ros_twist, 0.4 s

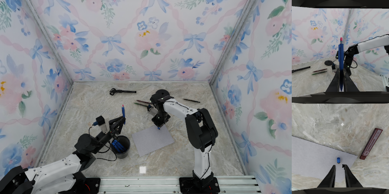R 330 -120 45, 2 3 -100, 67 -74 -1, 23. L 240 83 268, 69 -69 23, -72 -66 20, 9. Camera -126 -18 888, 63 -1 -78, -1 -100 1

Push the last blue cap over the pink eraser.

right_twist: {linear: {x: 0.003, y: 0.003, z: -0.009}, angular: {x: -0.02, y: 0.01, z: 0.00}}
right_gripper: {position: 0.024}
left_twist: {linear: {x: 0.000, y: 0.000, z: 0.000}, angular: {x: 0.00, y: 0.00, z: 0.00}}
left_gripper: {position: 0.000}
